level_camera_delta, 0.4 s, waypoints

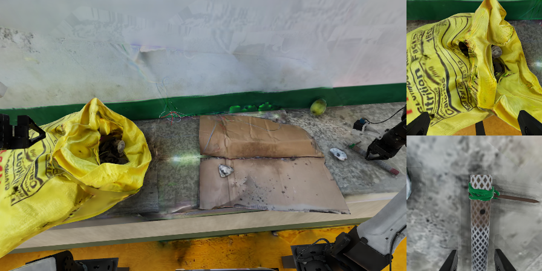R 609 674 347, -4 100 -2, 78 5 62, 40. L -419 375 245, -2 88 48, 100 -1 6, 95. Camera 692, -1 84 54, 100 2 0

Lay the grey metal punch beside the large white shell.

R497507495498500502501
